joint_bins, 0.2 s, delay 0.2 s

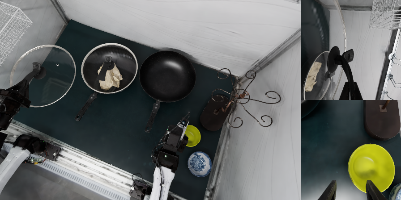R joints 2 71 38 -22 13 7, 311 -329 112, 58 -21 -79, -18 -97 13, 45. L joints 7 23 32 -17 -3 -93, 247 345 293, 97 18 -16, 15 7 99, 5. Camera 174 -233 939, 28 11 -95, 36 -93 0

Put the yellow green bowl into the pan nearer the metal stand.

126 142 127 143 127 126 119 129 127 128 128 129 128 0
